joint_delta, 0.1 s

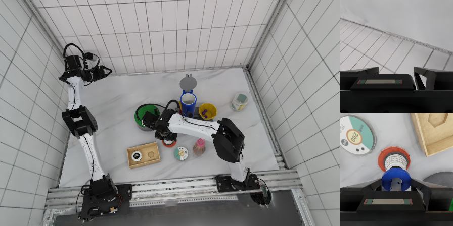R joints 58 115 93 -64 14 73, 244 14 84, 24 -6 -97, 26 96 0, 54. L joints 14 150 150 -50 46 0, 629 340 162, 61 -58 -53, 27 79 -55, 66. Camera -121 13 933, 50 -2 -86, -7 -100 -2

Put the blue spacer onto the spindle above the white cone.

R504507480523510499495 L500500500500500500499
